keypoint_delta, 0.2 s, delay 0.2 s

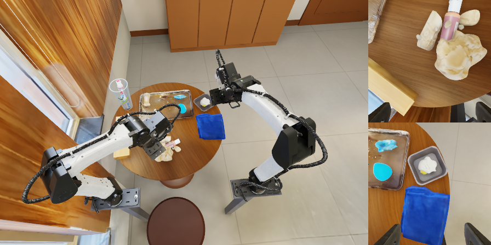R 143 697 568, -16 85 50, 97 4 23, 69. L -161 754 367, -5 95 30, 62 27 -74, 91. Camera 900, -2 85 53, 100 3 0

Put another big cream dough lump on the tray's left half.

R541470456514508504526503488 L524531494471505479504496510
